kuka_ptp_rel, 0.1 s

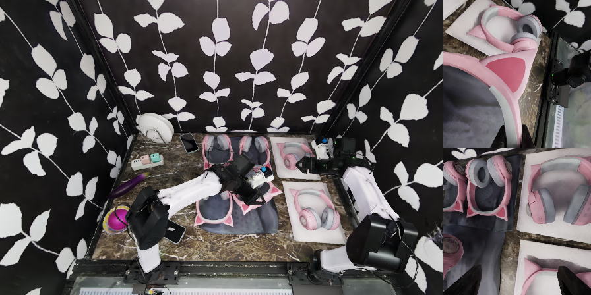R joints -12 84 70 -43 -24 -6, 374 -317 199, 57 29 -77, 11 -95 -28, 79. L joints -50 104 84 -36 33 0, 218 -103 186, -13 -72 -68, -84 -28 46, 15. Camera -109 58 897, 64 -1 -77, 0 -100 2

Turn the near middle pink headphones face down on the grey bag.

R: PTP_REL {A1 -0.24, A2 -2.69, A3 -3.07, A4 2.27, A5 -3.49, A6 -0.83}
R: GRIP(78.9)
L: PTP_REL {A1 1.20, A2 -0.56, A3 -0.12, A4 1.66, A5 3.12, A6 -3.86}
L: GRIP(0.0)
